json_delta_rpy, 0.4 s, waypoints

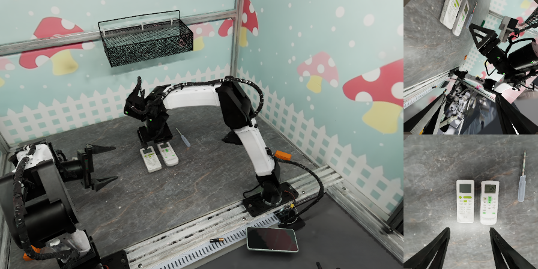R 337 5 116, 33 2 -94, 1 -100 -2, 68. L 205 170 203, 13 -95 -28, 45 -19 87, 83. Camera -416 156 759, 71 -33 -63, -43 -90 -1

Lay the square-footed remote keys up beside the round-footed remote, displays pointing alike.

{"done": true}
